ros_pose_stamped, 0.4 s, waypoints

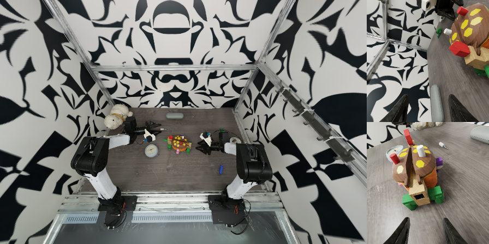R 325 -172 63, 27 87 -42, 89 -39 -22, 44. L 412 100 151, 25 -95 -16, -34 7 -94, 51. Camera -54 -57 801, 63 -1 -78, -1 -100 1
right_pose: {position: {x: 0.3251, y: -0.1719, z: 0.0626}, orientation: {x: -0.735, y: -0.411, z: -0.392, w: 0.370}}
right_gripper: {position: 0.0437}
left_pose: {position: {x: 0.4124, y: 0.1002, z: 0.1509}, orientation: {x: 0.219, y: -0.731, z: 0.646, w: 0.019}}
left_gripper: {position: 0.0511}

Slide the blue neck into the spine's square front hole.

right_pose: {position: {x: 0.3239, y: -0.1970, z: 0.0578}, orientation: {x: -0.841, y: -0.294, z: -0.290, w: 0.350}}
right_gripper: {position: 0.0409}
left_pose: {position: {x: 0.4204, y: 0.0921, z: 0.1178}, orientation: {x: 0.347, y: -0.737, z: 0.558, w: 0.159}}
left_gripper: {position: 0.0519}
